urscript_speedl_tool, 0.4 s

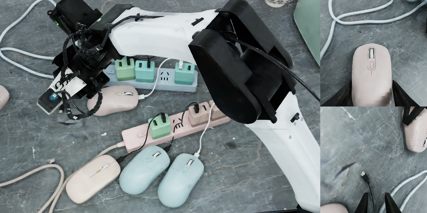R -200 677 430, -56 83 -3, -70 -46 55, 24. L -380 696 388, 37 69 62, 86 0 -52, 65. Camera 724, 0 87 50, 100 0 0

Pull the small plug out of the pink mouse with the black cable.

speedl(in_tool([0.025, 0.014, -0.088, 0.11, -0.03, 0.29]), a=5) # right
rq_move(183) # right
speedl(in_tool([0.001, 0.000, -0.001, 0.00, 0.00, 0.00]), a=5) # left
rq_move(172) # left
